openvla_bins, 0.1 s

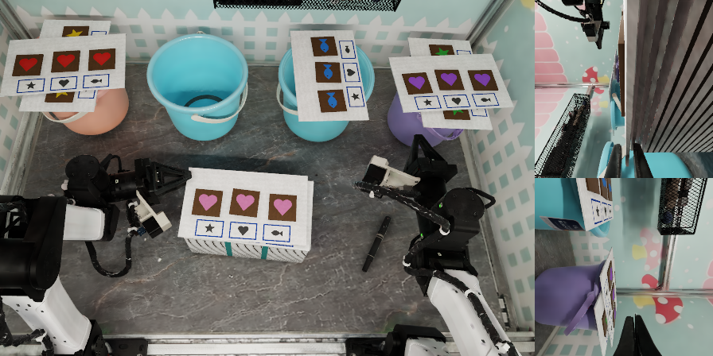R 290 -69 741, -1 -90 43, 4 -43 -90, 0. L -171 -2 806, 98 -16 12, -5 41 91, 6. Camera 873, 5 -42 -91

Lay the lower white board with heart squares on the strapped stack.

128 128 128 128 128 128 0 128 128 128 128 128 128 54
